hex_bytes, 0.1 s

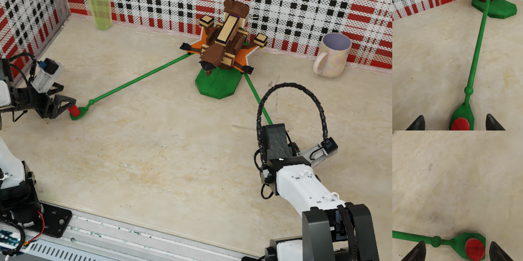R 262 869 607, 54 65 53, 48 27 -83, 63. L -351 865 843, 66 48 58, 65 4 -76, 63. Camera 952, 0 77 64, 100 0 0

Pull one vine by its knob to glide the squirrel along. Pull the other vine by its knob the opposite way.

8317F07D08008008005498918007C68818CA7CE53C
